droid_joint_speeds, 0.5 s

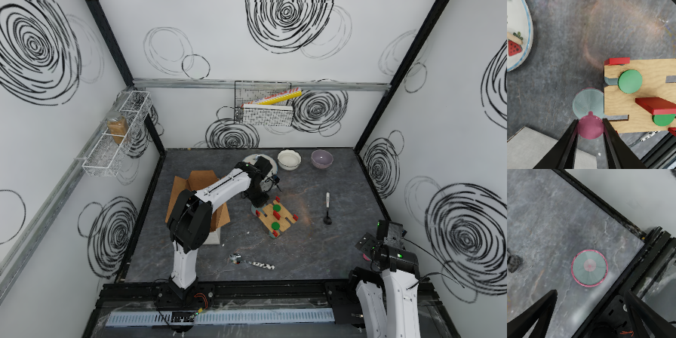R joints -20 27 32 -69 14 28, 106 -385 113, 32 -39 -86, -77 -64 0, 90. L joints -38 111 93 -58 4 17, 324 33 111, 13 -21 -97, -82 -58 1, 34. Camera -138 82 884, 64 -3 -77, -2 -100 2

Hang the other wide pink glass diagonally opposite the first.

[0.00, 0.00, 0.00, 0.00, 0.00, 0.00, 0.00, 0.00, -0.01, -0.01, 0.01, -0.01, -0.01, 0.75]
